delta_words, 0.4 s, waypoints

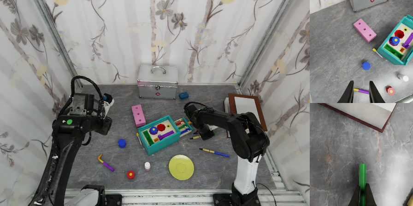R 300 849 463, 50 85 16, 29 1 -96, 10. L -201 612 391, 21 80 56, 91 5 -41, 25. Camera 881, 0 78 63, 100 0 0

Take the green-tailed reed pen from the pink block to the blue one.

R right 2 up 1 near 2 tipright 1 close 10 L left 10 down 6 near 22 tipnear 6 ccw 6 open 1
